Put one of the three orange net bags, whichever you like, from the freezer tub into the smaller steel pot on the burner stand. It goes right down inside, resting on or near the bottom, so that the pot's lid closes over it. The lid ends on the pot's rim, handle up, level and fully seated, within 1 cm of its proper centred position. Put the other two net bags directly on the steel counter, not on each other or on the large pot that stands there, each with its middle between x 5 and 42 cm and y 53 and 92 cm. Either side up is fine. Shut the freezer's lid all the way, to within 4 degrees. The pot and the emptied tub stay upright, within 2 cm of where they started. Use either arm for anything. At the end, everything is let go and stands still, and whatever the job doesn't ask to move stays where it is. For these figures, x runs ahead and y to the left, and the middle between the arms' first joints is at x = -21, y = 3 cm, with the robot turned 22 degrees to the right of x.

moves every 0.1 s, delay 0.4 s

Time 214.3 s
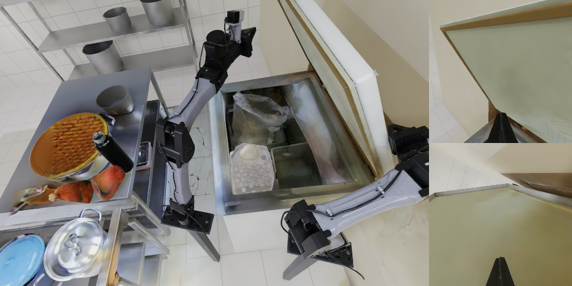C553 R600628347505526596550583475000 L524600446571484568569497428000

R470504502502492500500 L508487496506505498500
R469505502502492499500 L507486495506504497500
R470505502501492500500 L507485495507504497500
R473503502501492502500 L506486495506504497500
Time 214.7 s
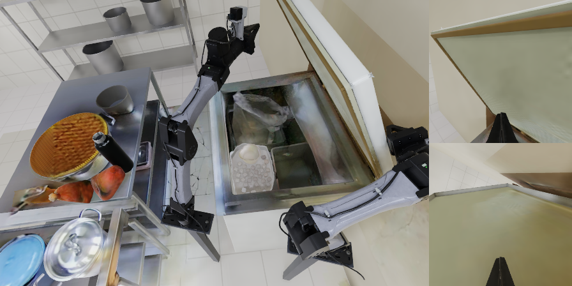C553 R600628346505526596550583475000 L526598446573482566567498426000

R476502502501492503500 L506486495506504497500
R479502502501493503500 L505487496506504497500
R480501501501493503500 L505486496506504497500
R480502501501493503500 L505486496506504497500
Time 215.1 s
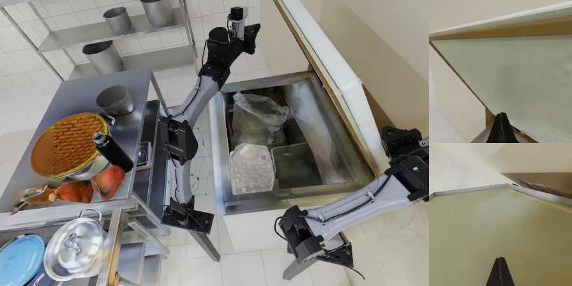C553 R597629346505526596553581475000 L527598446573482566566499425000

R480501502501493503500 L505486496506504497500
R481501502502493502500 L505486496506504497500
R481501502502493502500 L505486496506504497500
R481501502501493503500 L504488496506503498500
R480501501501493503500 L503490496504502498500
R480501501501493503500 L502493497503501499500
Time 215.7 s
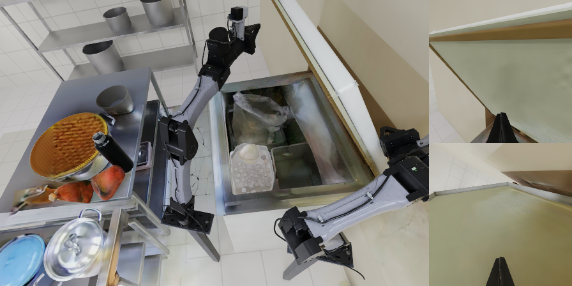C553 R596629347505526596553581475000 L527598446574482565566499425000

R481501502501493503500 L501495498
R481500502502493502500 L501497499
R481500502502493502500 L501498499
R481501502501493503500 L501498500
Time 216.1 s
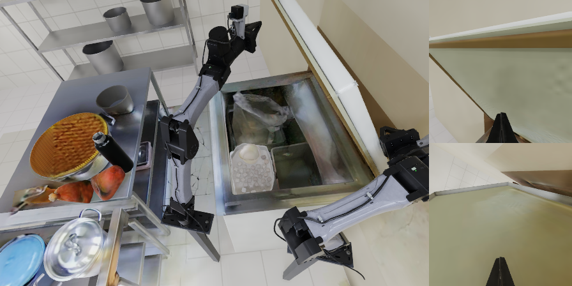C553 R596629346505526596553581475000 L528596445575479563565500424000

R481501501501493503500
R481501501501493503500
R481501502501493502500
R481500502502493502500
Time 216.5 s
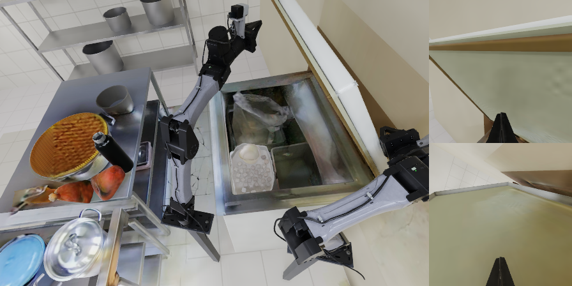C553 R596629346505526596553581475000 L528595445575478562564501423000

R476505501502494499500
R471510500501494497500
R466515500501495495500
R464518499500495495500
R465519499500495495500
R469518500500495495500
R474516500501496494500
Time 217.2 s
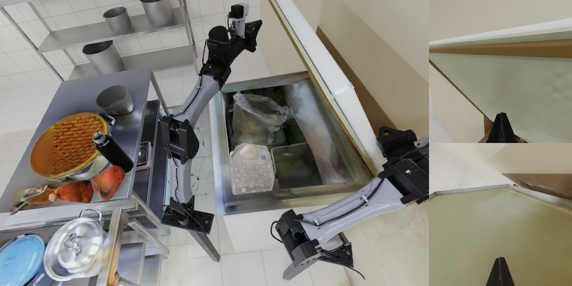C553 R595630346507525597557579476000 L528595445575477562564501423000

R476516500501497494500 L505496494
R473519500500495496500 L497503489502503499500
R468526501499493500500 L488512488502504499500
R463531502497490503500 L479521485501504500500
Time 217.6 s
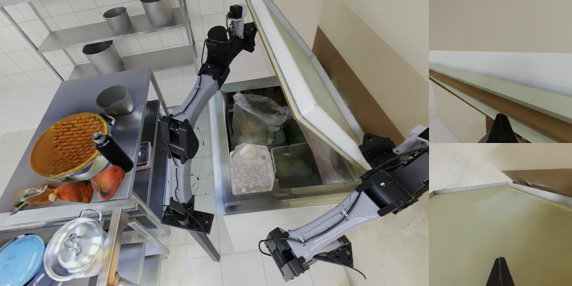C553 R588634346510524597565572475000 L526597448574480565566500425000

R464531502497489504500 L469514481502504500500
R500500500500500500500 L500500500500500500500
R500500500500500500500 L500500500500500500500
R507494500501503498500 L511485503
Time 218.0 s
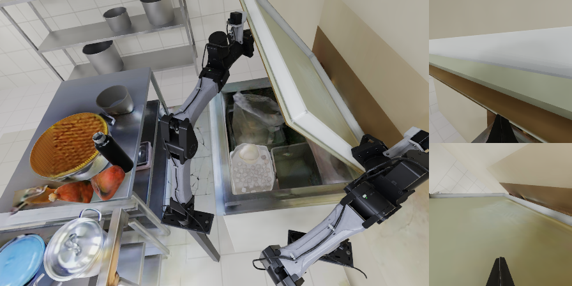C553 R585636345519519596573563473000 L524607452573486567568498427000

R502492500502502496500 L515482500
R502492500502502496500 L516481491504503499500
R503492499502502496500 L515482491503503499500
R504492499502503496500 L515482487505504498500
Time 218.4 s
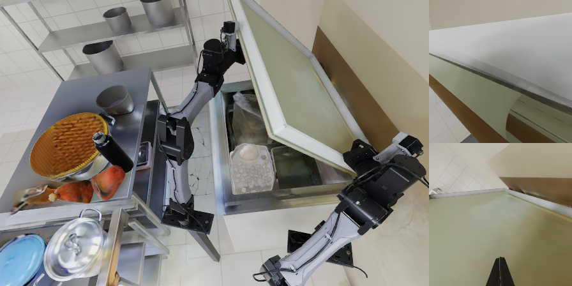C553 R583639345516522596572564473000 L518612455570489570570496429000

R504492499502503496500 L515482486505504498500
R504492499502503496500 L515482486505504498500
R504492499502503496500 L506486480506505498500
R504492499502503496500 L496490474507507498500
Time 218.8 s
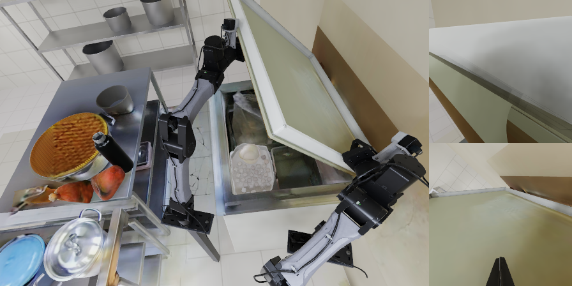C553 R582639345515522596572564474000 L518613456569491572572496430000

R504492499502503496500 L486495468507508498500
R504492499502503496500 L478500463506509500500
R504492499502503496500 L470504465506508501500
R503491499502502496500 L464505468506506501500
R502492500502502496500 L472495474507505500500
R502492500502501497500 L473494476507504499500
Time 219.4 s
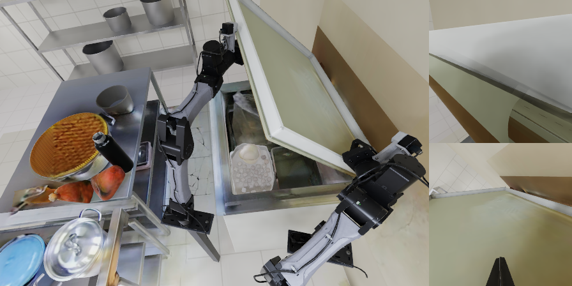C553 R582639345515522596572564474000 L516616452572488569569497427000

R502492500502501497500 L472493477509503499500
R502492500502501497500 L477484473511503498500
R502491500502501497500 L478486473511504498500
R502491500502501497500 L480485474512504498500
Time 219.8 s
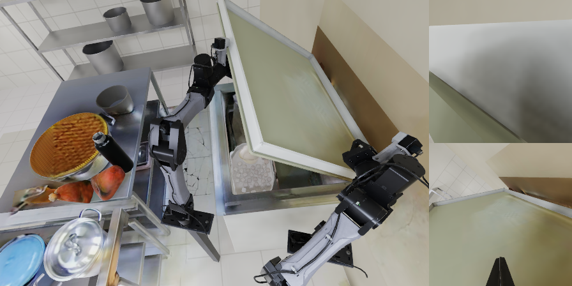C553 R583639345516522596572564473000 L508627449574494567566495425000

R502491500502501497500 L482481474513503498500
R502491500502501497500 L482483474513504498500
R502491500502501497500 L482483474513504498500
R502491500502500497500 L485480474513504498500
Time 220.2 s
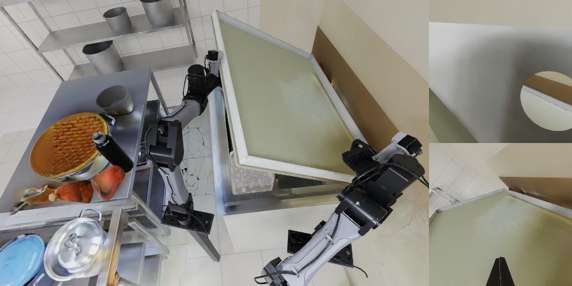C553 R583639345517522596572564473000 L499641449574499567567493426000

R501491500502500497500 L486483475513506498500
R501492500502500497500 L487484476513506498500
R502493500502500497500 L489482477514507498500
R502493500502501497500 L490484479515507498500
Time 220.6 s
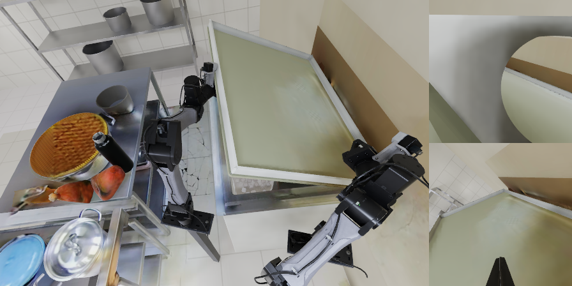C553 R583639345517522596572564473000 L492654448573504568569493428000

R501493500502500497500 L491485481517508498500
R502493500502500497500 L493485483517508498500
R502493500502501498500 L494487484517508498500
R501493500502500497500 L495489485517508499500
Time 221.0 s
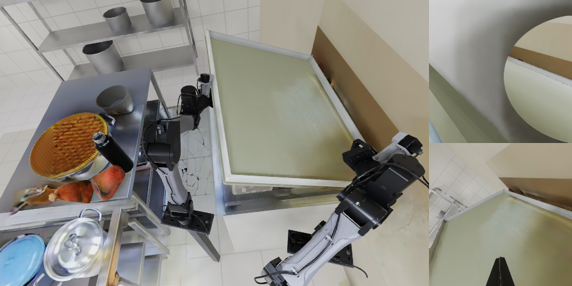C553 R583639345517522596572563473000 L486666445572510569569490429000

R502493500502500497500 L497488486517508499500
R502493500502501497500 L498490487516508499500
R501493500502500497500 L500493487515508499500
R502493500502500497500 L502488487515508499500
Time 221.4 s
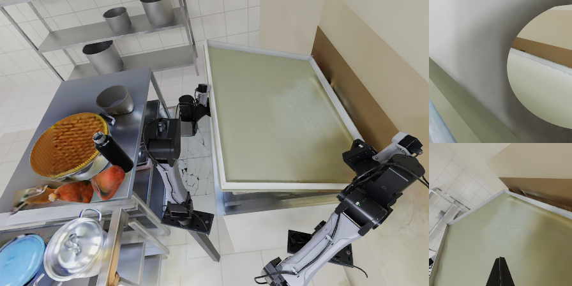C553 R583639345517522596572563473000 L481679444572512568570491429000

R502493500502500498500 L504491488515509499500
R501493500502500497500 L506493489515509499500
R501493500502500497500 L509481489516510498500
R501493500502500497500 L510482489515510499500
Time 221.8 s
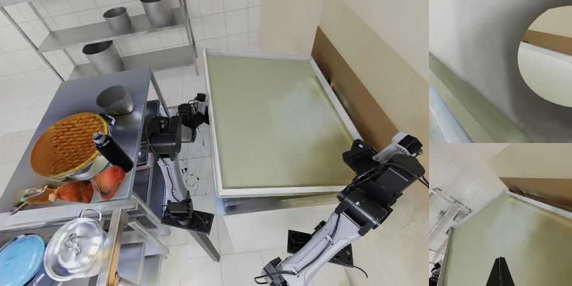C553 R583639345517522596572563473000 L477691444571516569570491429000

R502493500502500497500 L511484489515510499500
R502493500502500497500 L510486490515510499500
R501493500502500498500 L508491489514510499500
R501494500 L498483487514511498500
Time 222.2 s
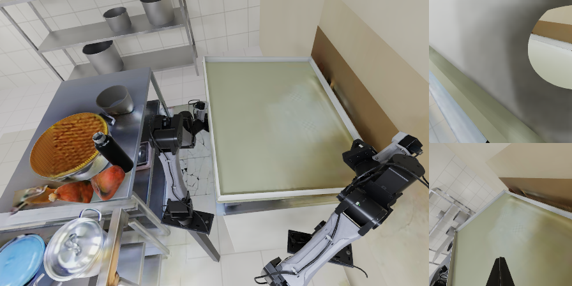C553 R583639345517522596572563473000 L474702443570518569571492430000

R500494500 L489473485514511498500
R500494501 L479461485516511497500
R500494501 L472456487516509497500
R500494501 L466457486513507497500
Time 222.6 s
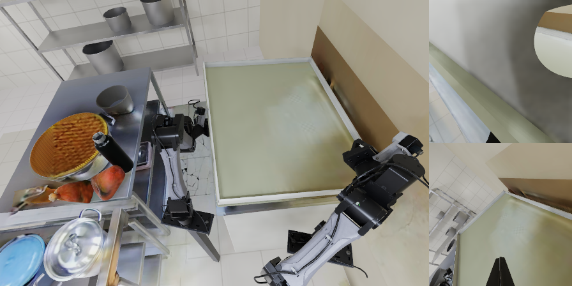C553 R583639345518522596572563472000 L472712443570521569571492430000

R501494500 L500500500500500500500
R501494500 L500500500500500500500
R500494500 L510516499493498501500
R500494501 L502520495491498500500
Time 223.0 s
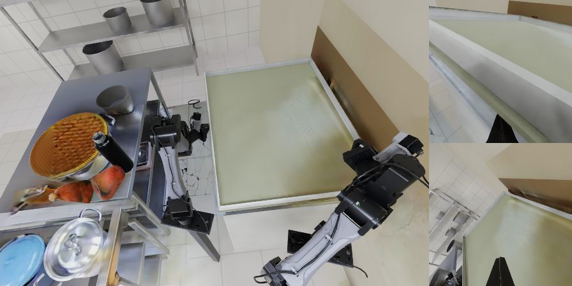C553 R583639345518521596572563472000 L464720440568525568572487432000

R500494501 L502518494492499500500
R500494501 L502518494492500499500
R500494500 L502518493492500499500
R500494500 L503517493492500499500
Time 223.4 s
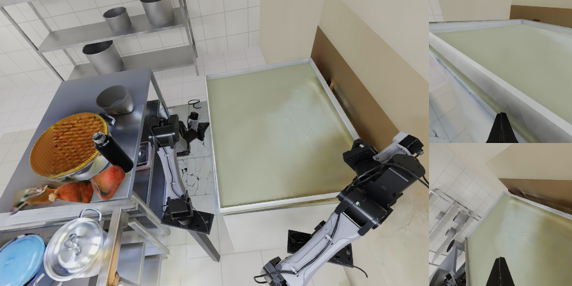C553 R583639345518521596572563472000 L463715442569520570572493431000

R500495500 L503516493492500499500
R500495500 L503516493492500499500
R500495501 L503516493492500499500
R499495501 L490510489492500499500
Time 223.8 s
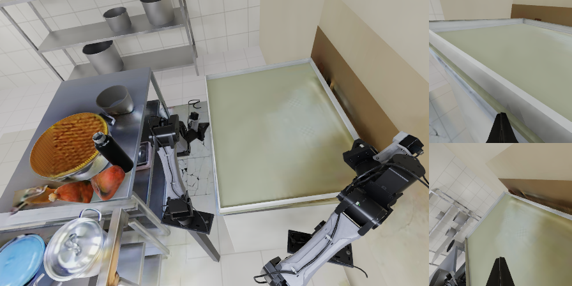C553 R583639345518521596572563473000 L463716442568520570572493431000

R499495501 L479505485492500499500
R500495500 L473502483492500499500
R500496500 L470498482492500499500
R500496500 L470491484494500499500
R499496501 L475487485496500499500
R499496501 L479489485496500499500
R499496500 L482492485496500499500
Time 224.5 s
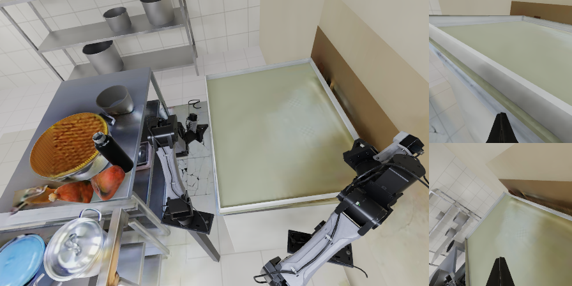C553 R583638345518521596573563473000 L460717441569522569572491431000

R500496500 L484494486495500499500
R500496500 L485494487496500499500
R499496500 L485493487496499499500
R499496501 L485492488496499499500
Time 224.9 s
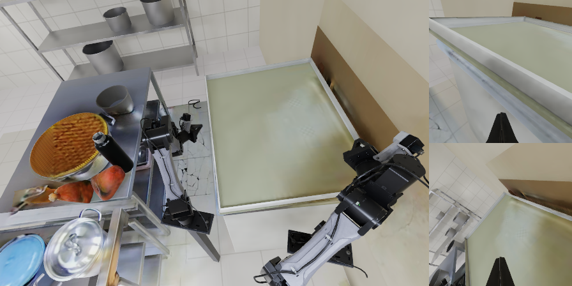C553 R583638345518521596573563473000 L453714439569522569572491431000

R499496501 L485492488496499499500
R499496500 L488494489496499499500
R500496500 L490495489496499499500
R499496500 L492496490496499498500
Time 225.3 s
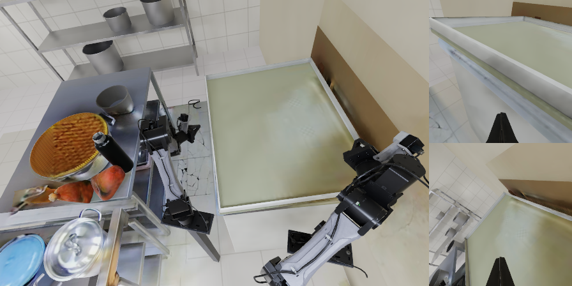C553 R583638345518521596573563473000 L451714438569523568571491431000

R499496500 L492495490496499498500
R499496500 L492495491496498498500
R499496501 L491495491496498499500
R499496501 L491495491496498499500
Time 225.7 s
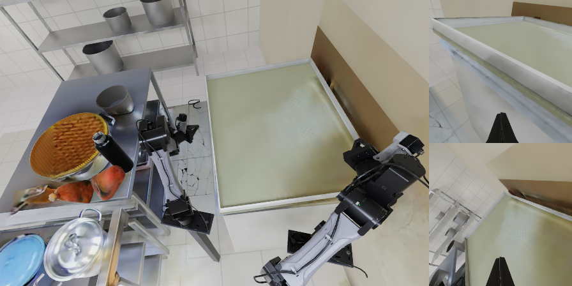C553 R583638345518521596573563473000 L450713438570523568571491430000

R499496500 L491495491496498499500
R500496500 L491495491496498499500
R500496500 L491495491497498498500
R499496501 L493496493497498499500
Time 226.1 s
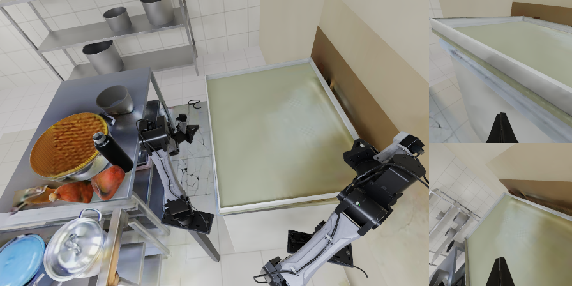C553 R583638345518521596573563473000 L450713438570523568571490430000

R499496500 L495499493497499498500
R499496500 L496499493497499498500
R499496500 L496498493497499498500
R499496500 L496498493497499498500
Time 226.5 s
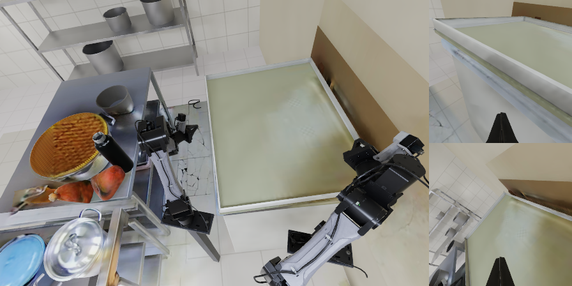C553 R583638345518521596573563473000 L449712437569523568571490431000

R499496500 L496498494497499498500
R499496501 L496498494497499499500
R499496500 L495498494497499499500
R499496500 L496498494497499498500
R499496500 L496498494497499499500
R499496501 L496498494497499499500
R499496500501499499518 L492498493497499499518
R499496500501499499518 L488498493497499499518
R499496500501500499513 L486497493497499499514
R499496500 L485497493
R499496500 L487496493
R500496500 L487495494
R500496500 L489494495
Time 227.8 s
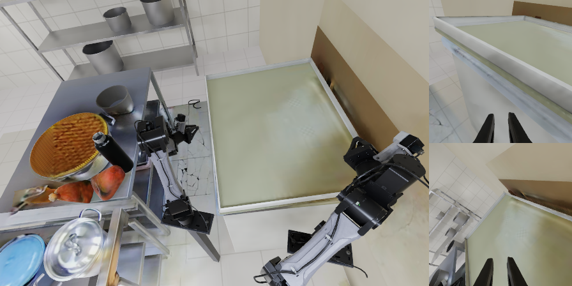C553 R583638345518521596573563473017 L447713436569524568572489431018

R500496500501500499540 L492493497499500499540
R500496500501500499540 L494492498500500499540
R500496500501500499540 L495492498500500499540
R500496500501500499535 L495492499500500499535
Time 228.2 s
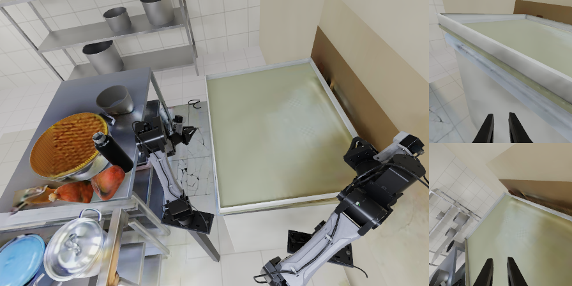C553 R583638345518521596573563473017 L444714435569525568572488432019

R500496500501500499525 L494492499500500499525
R500496500501500499508 L494492499500499499508
R500497500 L494492499
L494492499
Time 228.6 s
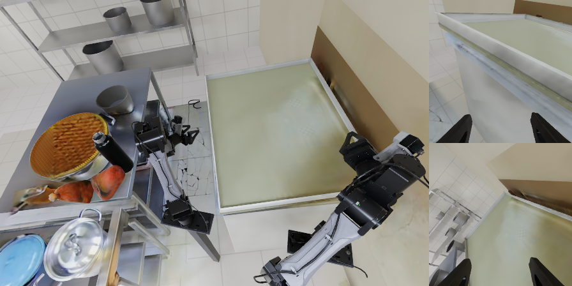C553 R583638345518521596573563473084 L444714435569525568572488431085

L494492499
L494492499
L495493499
L497496499
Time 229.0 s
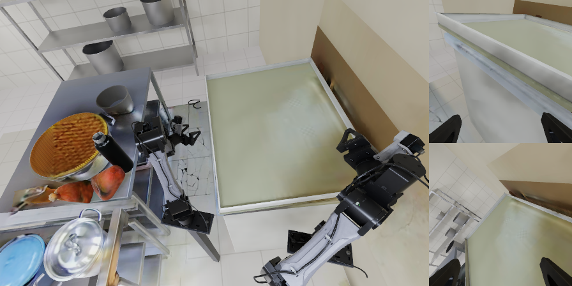C553 R583637345518520596573562473091 L445714435569525568571488431092

hold
L500502498497501499500
L500502498497501499500
L500502498497500499500
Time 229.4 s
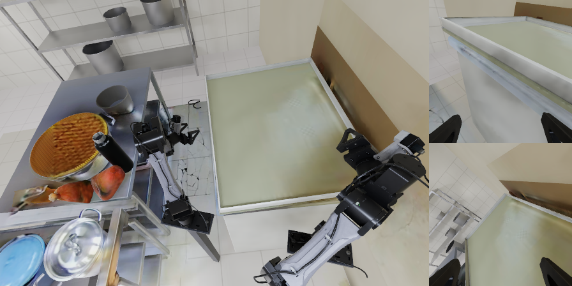C553 R583637345518520596573562473091 L443712435569524569572490432092

hold
hold
hold
hold
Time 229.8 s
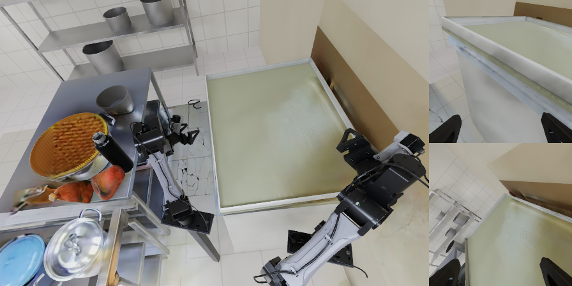C553 R583637345518520596573562473091 L443712435569524568572488432092

hold
hold
hold
hold
hold
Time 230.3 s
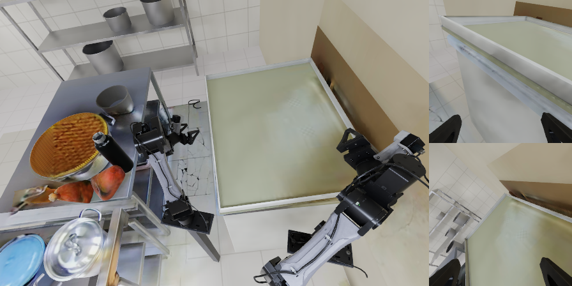C553 R583637345518520596573562473091 L443712435569525568572488432092

hold
hold
hold
hold
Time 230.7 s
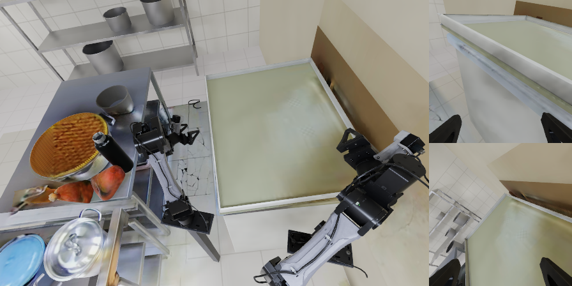C553 R583637345518520596573562473091 L443712434569525568572487432092

hold
hold
hold
hold
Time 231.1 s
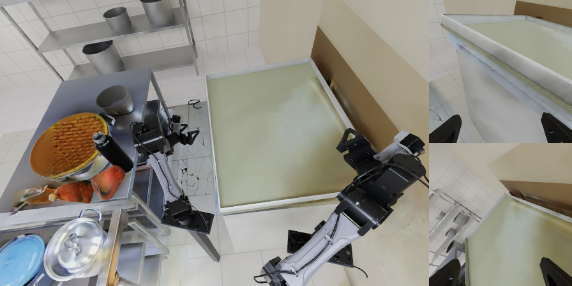C553 R583637345518520596573562473091 L443712434569525568572487432092

hold
hold
hold
hold
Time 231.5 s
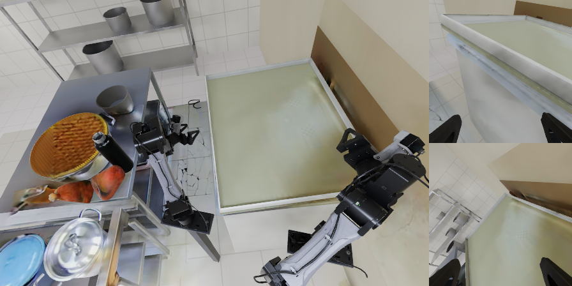C553 R583637345518520596573562473091 L443712434569525568572487432092

done
